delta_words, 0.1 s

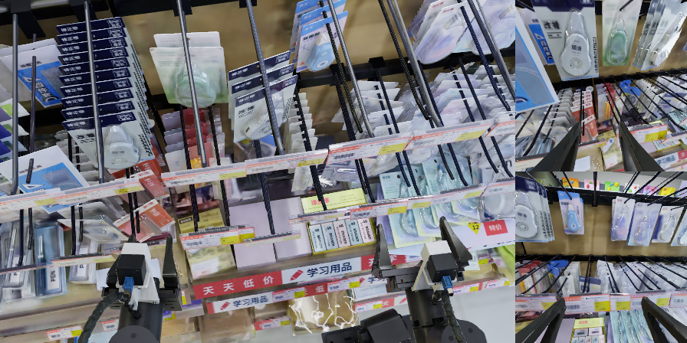R 235 764 199, -11 -3 99, 99 -4 11, 93. L -154 732 168, 1 17 99, 100 3 -2, 50. Camera 1140, 0 93 36, 100 0 0

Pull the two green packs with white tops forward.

R left 13 up 32 away 8 tipaway 7 ccw 3 tipleft 1 L right 13 up 26 away 10 tipaway 12 ccw 4 tipright 2 close 1
